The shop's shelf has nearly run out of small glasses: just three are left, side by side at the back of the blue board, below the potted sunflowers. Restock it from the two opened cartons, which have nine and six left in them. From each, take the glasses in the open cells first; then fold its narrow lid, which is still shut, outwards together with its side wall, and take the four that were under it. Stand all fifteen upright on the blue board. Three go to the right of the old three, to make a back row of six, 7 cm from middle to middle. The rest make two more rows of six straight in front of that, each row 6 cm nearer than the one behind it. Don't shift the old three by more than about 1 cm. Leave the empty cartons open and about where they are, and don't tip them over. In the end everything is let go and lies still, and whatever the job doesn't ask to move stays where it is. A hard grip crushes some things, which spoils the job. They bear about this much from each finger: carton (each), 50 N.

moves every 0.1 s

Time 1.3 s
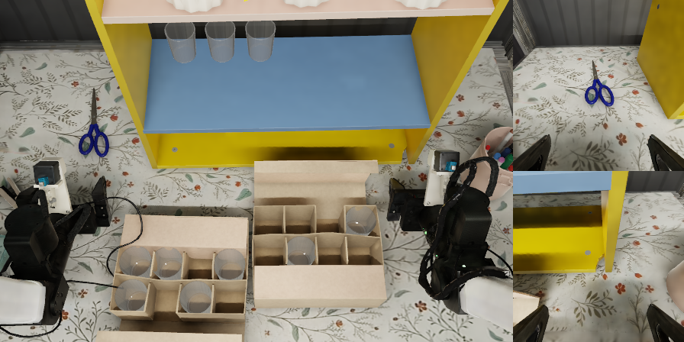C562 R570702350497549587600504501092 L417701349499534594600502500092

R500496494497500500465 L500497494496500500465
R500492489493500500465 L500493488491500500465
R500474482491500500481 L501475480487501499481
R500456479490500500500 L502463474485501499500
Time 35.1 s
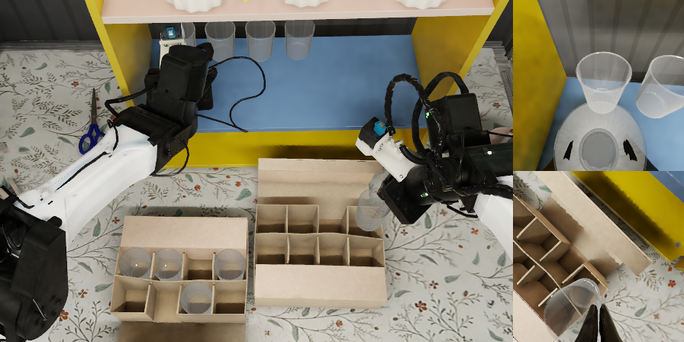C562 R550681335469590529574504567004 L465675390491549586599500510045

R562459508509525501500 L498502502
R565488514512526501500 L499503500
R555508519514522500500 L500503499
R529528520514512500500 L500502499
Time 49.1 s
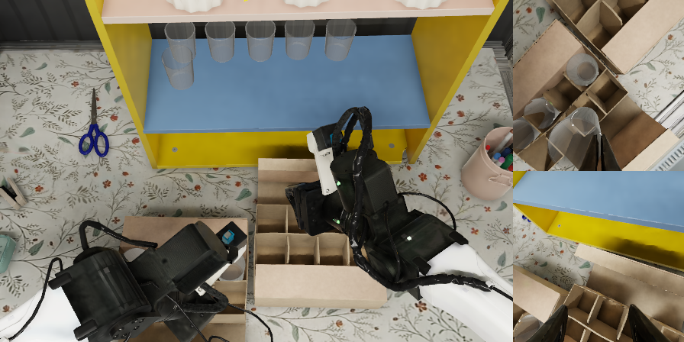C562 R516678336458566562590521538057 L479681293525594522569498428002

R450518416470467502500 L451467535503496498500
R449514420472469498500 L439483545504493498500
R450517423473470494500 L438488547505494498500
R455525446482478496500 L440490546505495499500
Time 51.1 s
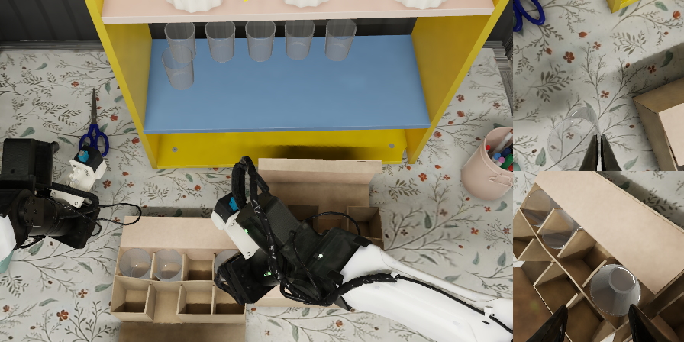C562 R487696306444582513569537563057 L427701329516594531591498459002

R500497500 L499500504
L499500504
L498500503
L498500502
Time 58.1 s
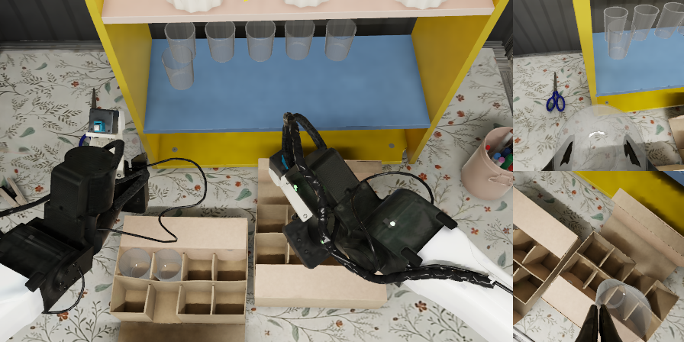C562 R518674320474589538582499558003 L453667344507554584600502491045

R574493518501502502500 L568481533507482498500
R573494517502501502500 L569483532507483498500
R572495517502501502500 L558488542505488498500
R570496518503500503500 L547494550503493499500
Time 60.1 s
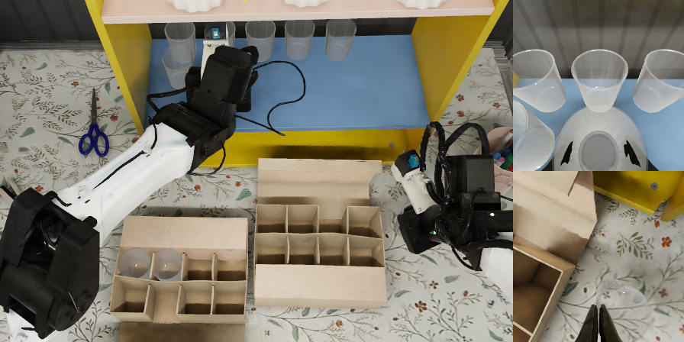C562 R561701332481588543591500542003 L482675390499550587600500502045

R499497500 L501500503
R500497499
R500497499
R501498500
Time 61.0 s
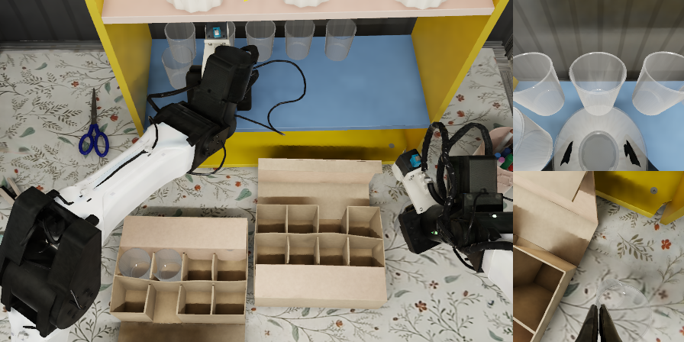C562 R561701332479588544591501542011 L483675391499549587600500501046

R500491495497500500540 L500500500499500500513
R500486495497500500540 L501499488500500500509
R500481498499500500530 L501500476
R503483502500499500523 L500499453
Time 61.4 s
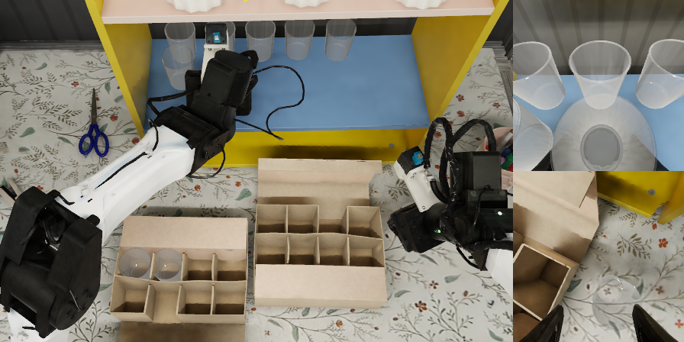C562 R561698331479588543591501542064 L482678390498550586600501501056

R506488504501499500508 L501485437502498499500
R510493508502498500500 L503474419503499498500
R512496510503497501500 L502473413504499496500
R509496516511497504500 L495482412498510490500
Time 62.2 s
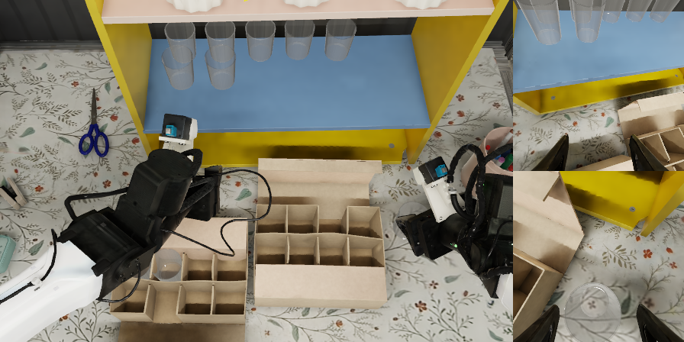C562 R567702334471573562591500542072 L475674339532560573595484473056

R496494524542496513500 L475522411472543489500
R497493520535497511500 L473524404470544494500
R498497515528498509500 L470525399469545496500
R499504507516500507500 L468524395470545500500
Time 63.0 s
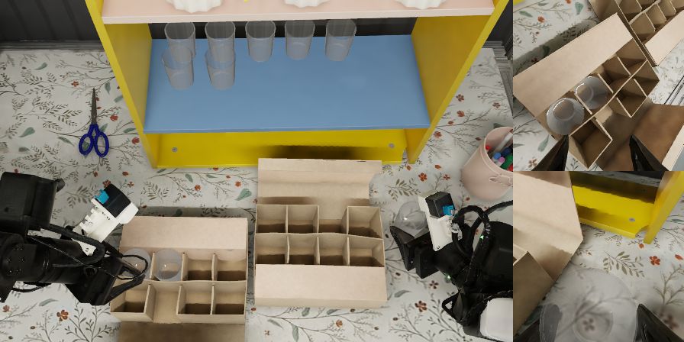C562 R566711335463550578590500543072 L450686304557581514568464436056

L499534500497503500500
L502522499498501498500
R499502500 L503510499
R499502500 L502503497
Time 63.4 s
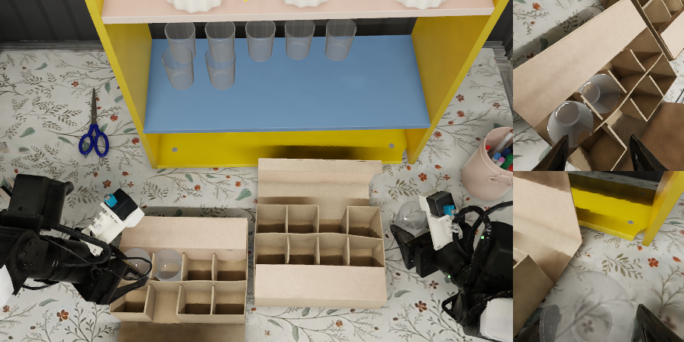C562 R567710335463549579591500543072 L450692305556582512567464435056

R499503499 L503503494
R499503499 L502503492498501498500
R499502499 L502503491497501498500
L502503491497501498500
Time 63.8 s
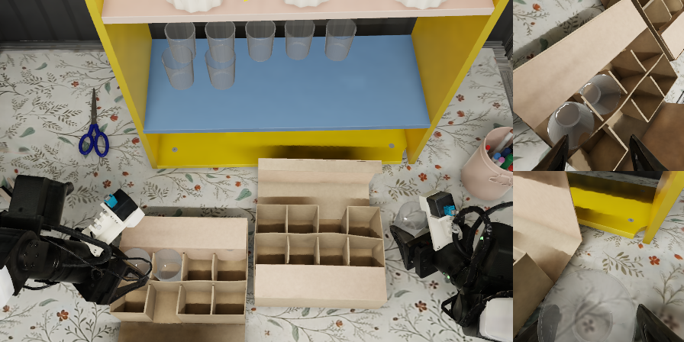C562 R566711335463549579591501542072 L450693305557582512567463435056

L502501493
L502500495
L501499497
L500499497
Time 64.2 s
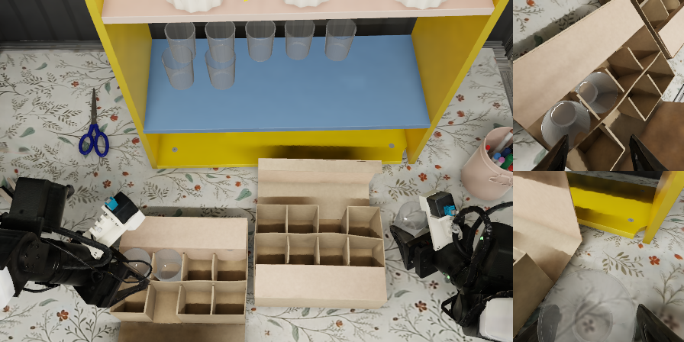C562 R566711335463549579591501542072 L451693304558581510566461435056

L500499498
hold
hold
hold
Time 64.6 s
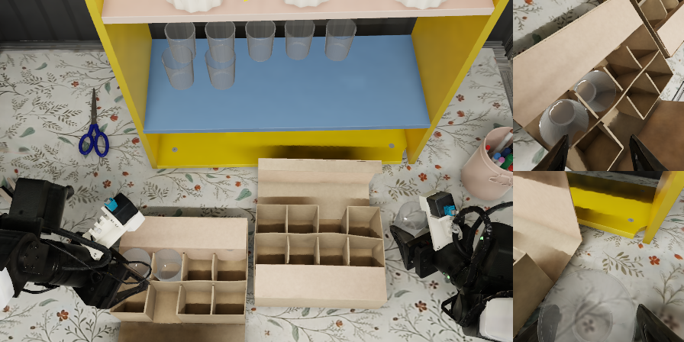C562 R566711335463549579591501542072 L451693303558581510566461435056

hold
R501501500500500500466 L503502504502501500460
R501500500500500500466 L507504507502502500460
R500500500500500500482 L506508509502502500471
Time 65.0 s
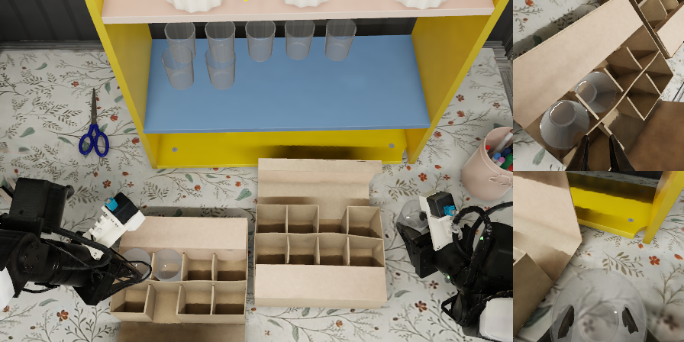C562 R566711335463549579591501542045 L451693304558581510565461435016

R499501500500500500494 L504511510502502500492
R499497495496500501494 L503513511501501500495
R499493490491501502494 L502514511
R502476488488507502504 L502513510
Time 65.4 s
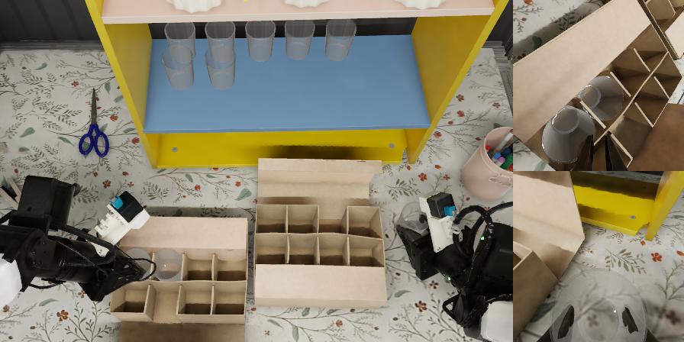C562 R566709333463551577591503541045 L451697306558581509565461435010

R505460490486513502500 L502512509
R507440497490517500500 L502510507
R506434498491518500500 L502509507
R507433501492521499500 L501509505
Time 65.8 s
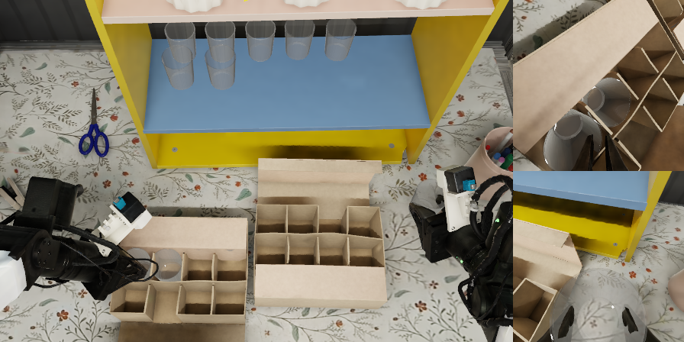C562 R567687335473552581595502530045 L452699307558581510565462434010

R509432505494524499500 L500508503
R502434529500532499500 L499507502500500500500
R497436550507539499500 L499506502
R484457565508534500500 L499505504
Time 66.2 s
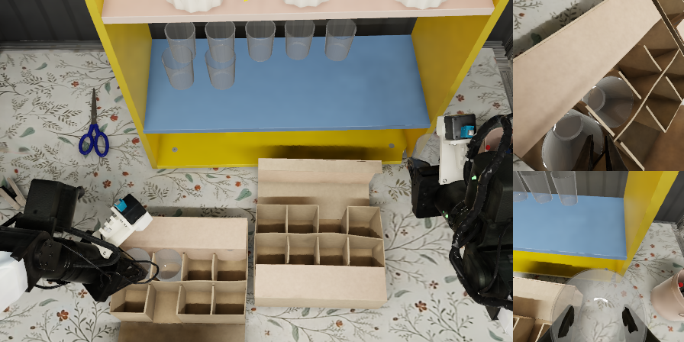C562 R560668346491553585599500510045 L452700307558581510564462434010

R480474571508528501500 L499506504
R485483569508517501500 L497506507504499505500
R487482567509507501500 L495506509507498509500
R492479564509503502500 L493505511513497515500
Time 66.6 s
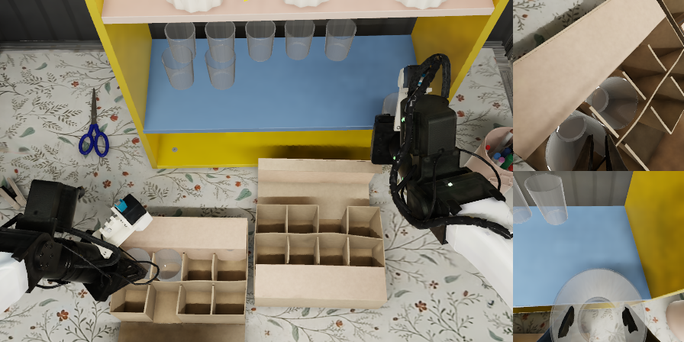C562 R553672366503555583600498497045 L451701307556582512565465432010

R494478564509501502500 L491503513518495520500
R496481564508500502500 L491503512520494522500
R499485563507500501500 L491502511519493522500
R499488561506500500500 L496502507514495516500
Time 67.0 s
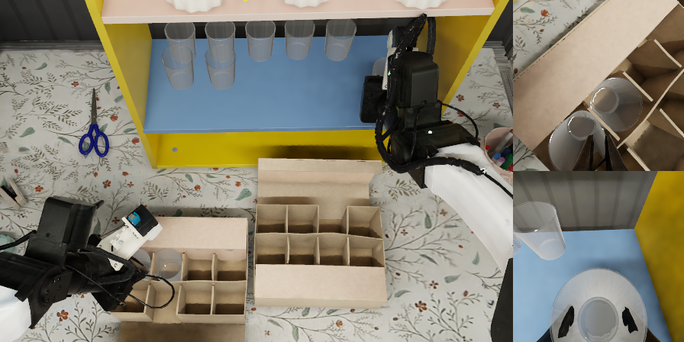C562 R552673385504554584600499496045 L452701307542587527568490427010

R498489561506500500500 L500502502508498510500
R498490555505500500500 L499503502504498506500
R500493548505500500500 L498503502502497504500
R502496537504500500500 L498503502501497503500
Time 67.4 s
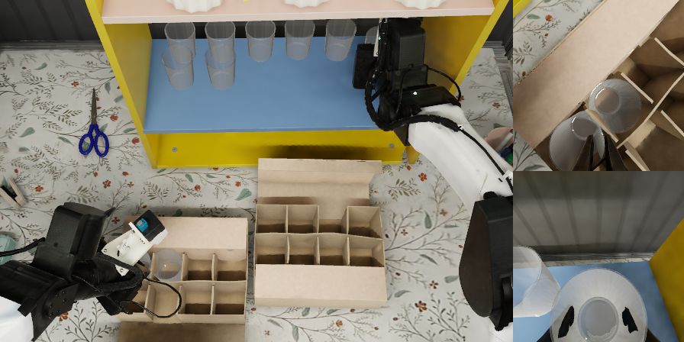C562 R551674401504552585600500496045 L452700307538587531568497426010

R503497529504500500500 L498503502501497502500
R503499518503500499500 L498503502501497502500
R503503511 L498503502501497502500
R503503506 L498503502500498502500
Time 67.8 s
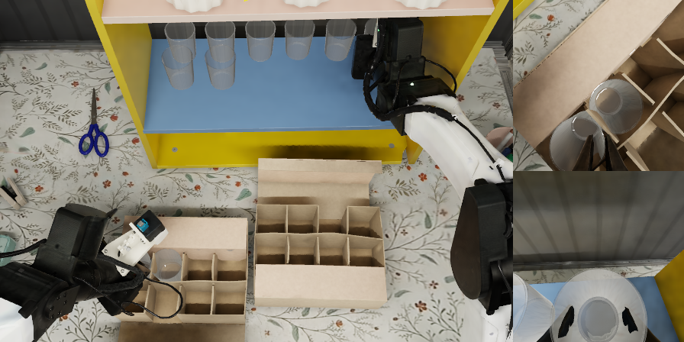C562 R551675407503550587600501496045 L452701308537587532569498427010

R503502505 L498503502
R503502504 L498503501
R503502504 L499502501
R503502504
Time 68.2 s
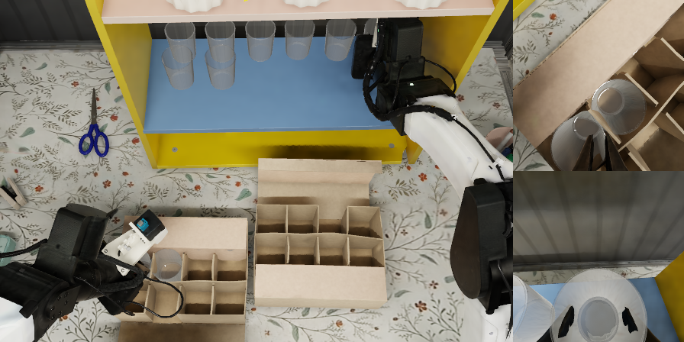C562 R551675407503549587600501496045 L452701308536587533569499428010

R503502504
R503502503
R503502502
R502502501
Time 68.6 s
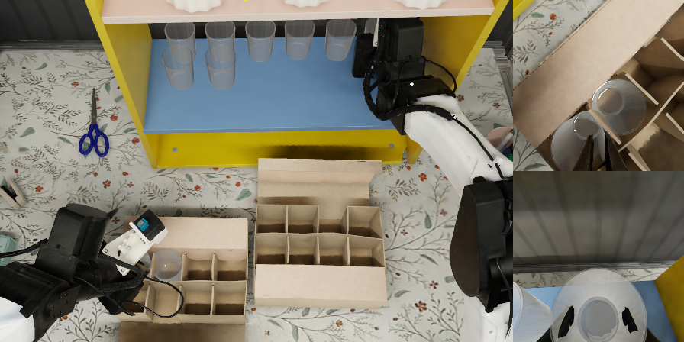C562 R552675408503548587600500496045 L452701308536587533569499428010

R502502500
R501502499
R500502499
R500502499
R500502499
R500502499
R500502499
R500502499
R500502499
R500502499
R500502499
R500502499
R500502499
R500502499
R500502499
R500502499
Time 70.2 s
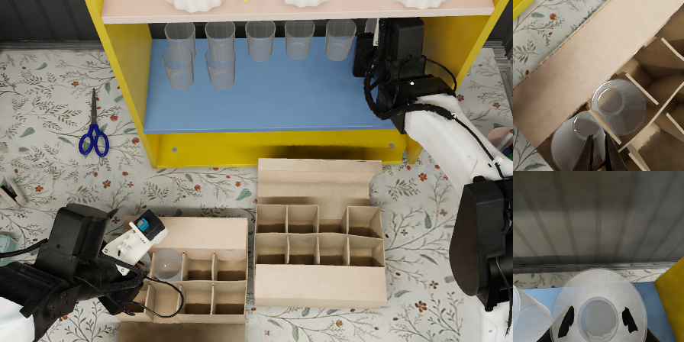C562 R552675409504548587600500496045 L452701308536587533569499428010

R500502499499500500514 L501501498500500500495
R500502499499500500512 L502501496500500500495
R499499489500500500508 L501501497500499501495
R498490480503500501500
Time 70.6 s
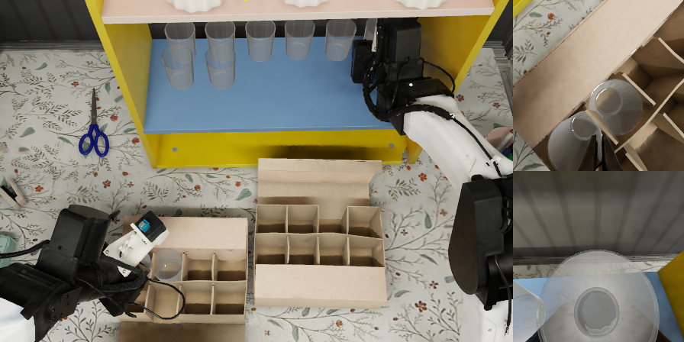C562 R552679407504553585600499496057 L452701307535588533569499428004

R499483459505500501500
R499477440505500501500
R502475425505501501500 L500501498500500500504
R500473419506501501500
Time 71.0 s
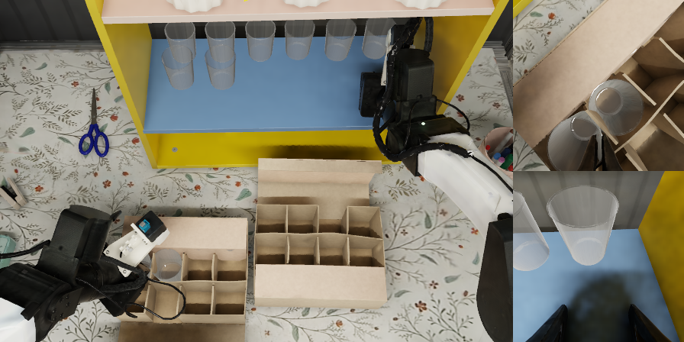C562 R554680387504555583600499496057 L452701307535588533570499428003

R499473416506500501500
R500472416506499501500
R484477420503484503500 L501496499
R468484423499468504500 L502492500
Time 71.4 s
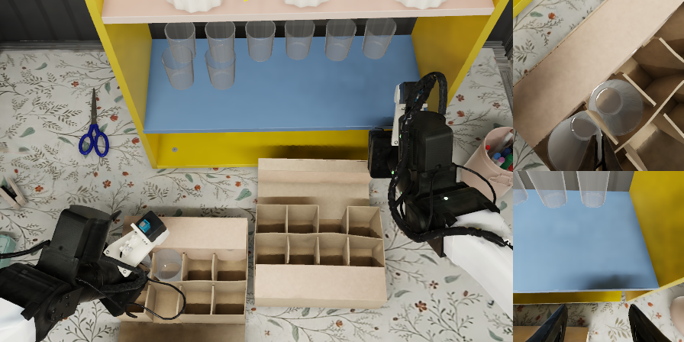C562 R554678361502556583600497500057 L452701307535588533570499428003

R458491434497458503500 L502484499
R454497442495453502500 L501475499499500500500
R456501447495453500500 L501465499
R459502446495453499500 L500457502
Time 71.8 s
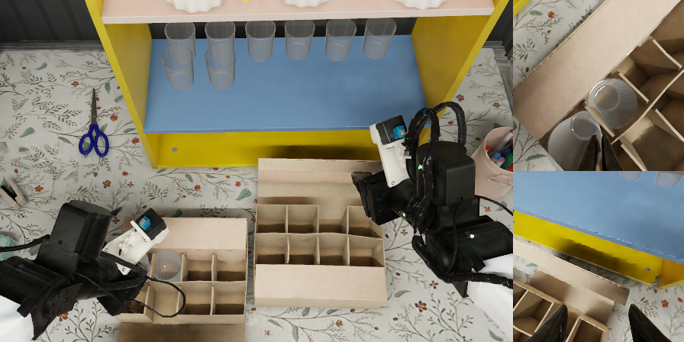C562 R543678343469562572592501538057 L452698306533589530570498428003

R462501445496454498500 L500451502
R464499445497455498500 L500449501
R465498446498455497500 L494445499499499499500
R465494448499455497500 L488444496497497500500
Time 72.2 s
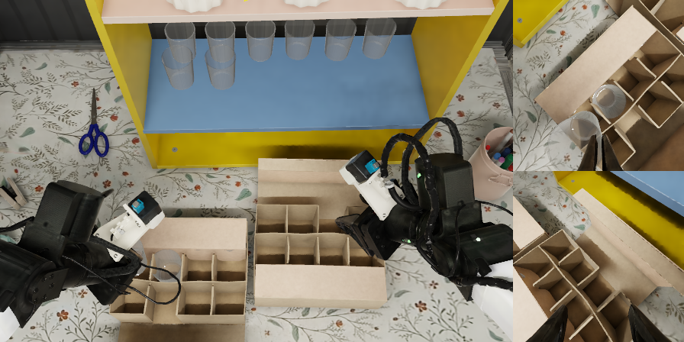C562 R534683328447571547569504572057 L452685308533589531570499428003

R466491451501455497500 L472453519500491499500
R465494450501455496500 L459468541504485498500
R467499450501455495500 L447485553504480498500
R468500450501456495500 L446491557506479498500
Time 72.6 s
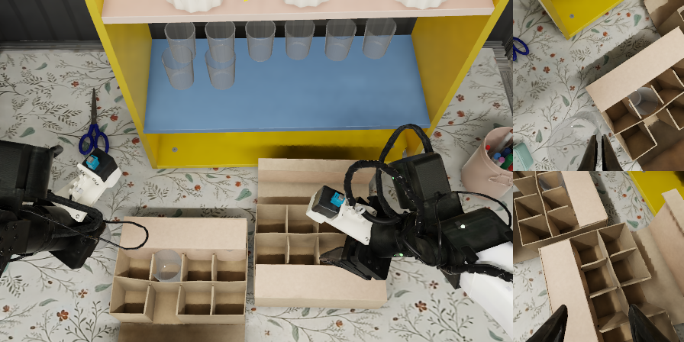C562 R524684313438577516529503596057 L437678319525591534584498446003

R470508463504463497500 L458501556511484498500
R472517476507471500500 L468510556515488498500
R482523485505483502500 L483526541515494498500
R489526490501492503500 L493538529513498499500
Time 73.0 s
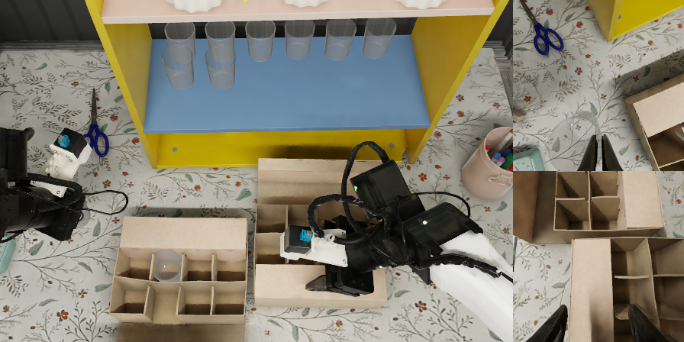C562 R518690306439580500504502600057 L427685330519589541591499459003

R493515495501497504500 L499535517510500499500
R492502499503498505500 L500525514508501499500
R491494501504498506500 L499512513507501499500
R492492500503498505500 L500508509505500498500
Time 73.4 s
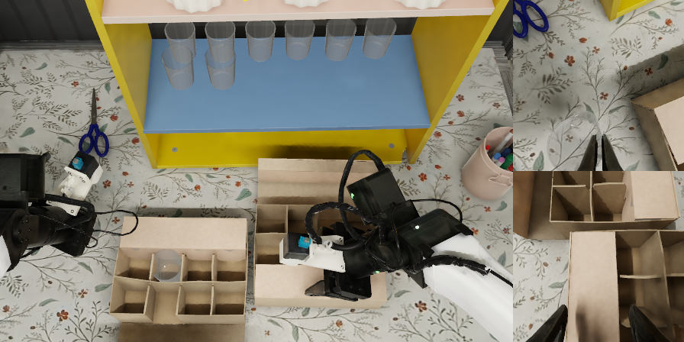C562 R518695305440580499503503600057 L427701329519590539591498459003

R492493498502498505500 L500501509505501498500
R493493497502498504500 L500498508505501499500
R494494497502498504500 L499497505503501499500
R496495497501499503500 L500497504
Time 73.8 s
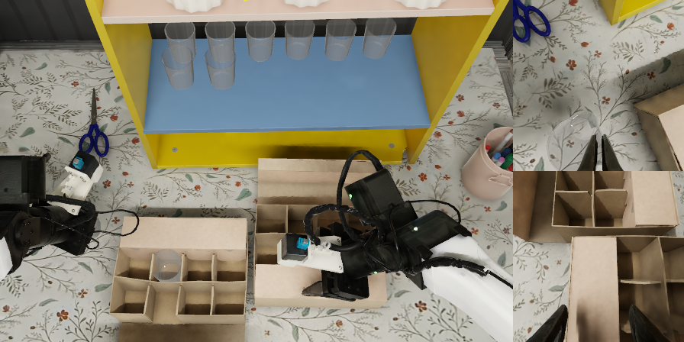C562 R516695305438579499501502600057 L427701330520589542591499459003

R498495499 L500497503
R498496500 L500497503
R499498500 L500497503
L500497503
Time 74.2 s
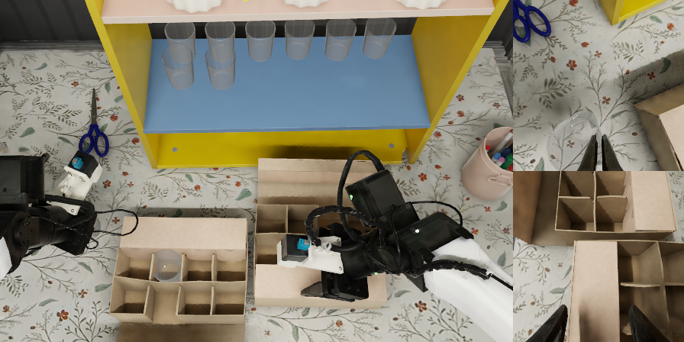C562 R516694305437578499501501600057 L427701330520589542591499459003

L500497503
L501498503
L501498503
L501498502
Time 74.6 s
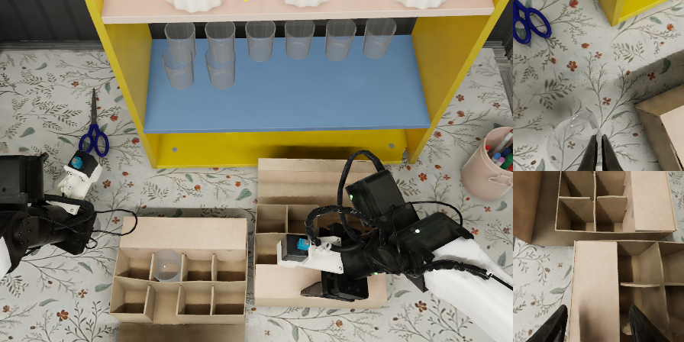C562 R516694305437578499501502600057 L426701330520588542591499458003

L501498502
L501498501
L500498501
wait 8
L500494498500500500540
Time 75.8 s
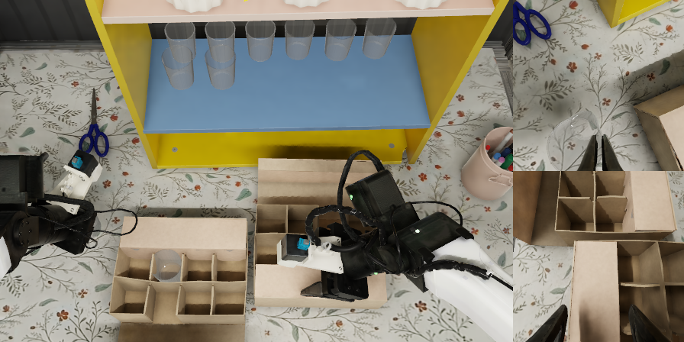C562 R516694305437578499501502600057 L427701330521588542591499458011

L500490496499499500540
L500485496499499500540
L500481496498499500531
L497485498499500500523
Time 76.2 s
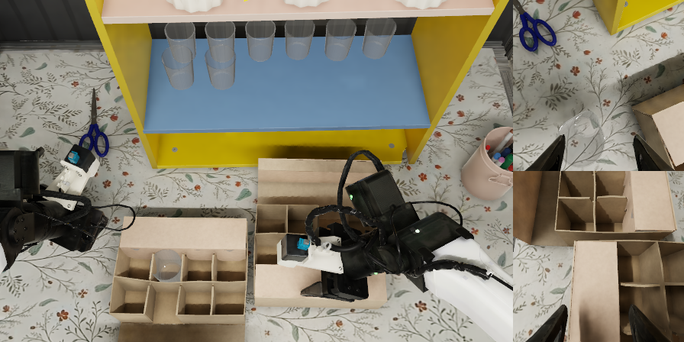C562 R516694305437578499501502600057 L427698331521588544591500458064

L494490500499501500509
L489496501500501499500
L486497503501502499500
L490498509510502496500
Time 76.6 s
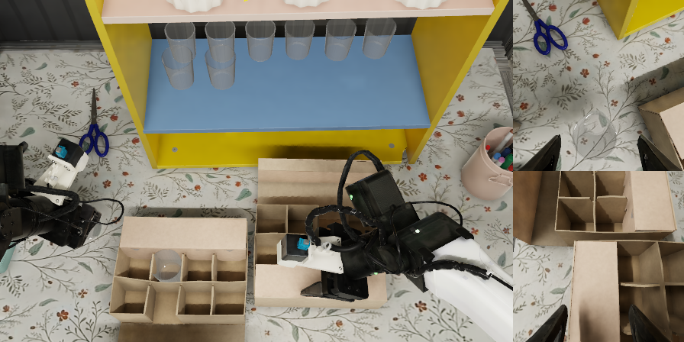C562 R516694305437578499501502600057 L423695333521586546591500458072

L495499516518503493500
L500505518529503491500
L502507519536504489500
L503504517539504489500
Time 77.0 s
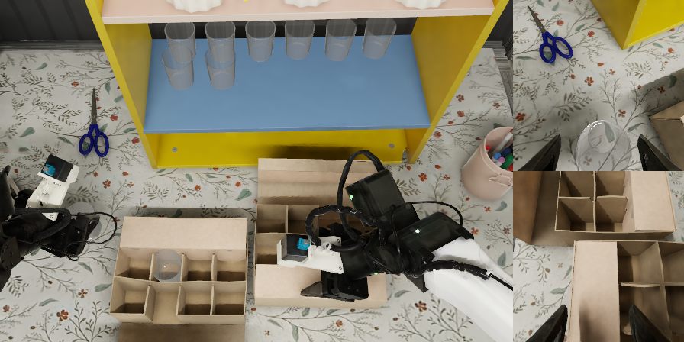C562 R516694305437578499501502600057 L421701334529572563591500458072

L503497519541504489500
L502497516534503491500
L502500510526501492500
L501506503514500494500
